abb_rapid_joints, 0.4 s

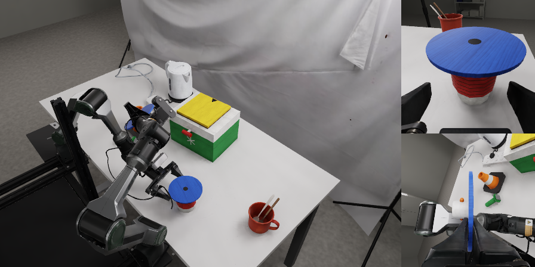R joints 5 51 -59 49 62 6, 152 -82 376, 31 84 -46, 31 -54 -78, 5. L joints -60 126 -51 15 -51 -6, 200 -168 65, 26 -91 -32, -96 -27 -1, 99. Camera -230 -798 1037, 49 55 -68, 75 -67 0
T_ROB_R: MoveAbsJ [4.9,50.9,-59.3,48.7,62.1,5.9], vmax, fine, tool0;
T_ROB_R: g_MoveTo 4.9;
T_ROB_L: MoveAbsJ [-60.4,125.7,-51.2,15.3,-51.0,-5.9], vmax, fine, tool0;
T_ROB_L: g_MoveTo 98.7;

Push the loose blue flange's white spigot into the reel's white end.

T_ROB_R: MoveAbsJ [4.9,50.9,-59.3,48.7,62.1,5.8], vmax, fine, tool0;
T_ROB_R: g_MoveTo 0.0;
T_ROB_L: MoveAbsJ [-60.9,126.1,-51.4,16.2,-52.0,-6.7], vmax, fine, tool0;
T_ROB_L: g_MoveTo 98.9;
